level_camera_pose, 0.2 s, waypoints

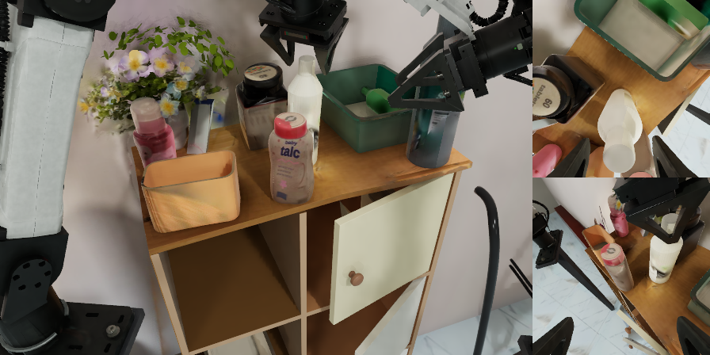R 157 241 496, -85 48 22, 33 17 93, 93. L 47 245 609, 11 94 32, 85 7 -51, 56. Camera 428, -4 60 80, 100 6 0
R539560374415548522533517593093 L512561402511594532585507449056

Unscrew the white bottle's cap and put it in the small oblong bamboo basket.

R539560374415547522533517593094 L512561402511594532585507448056
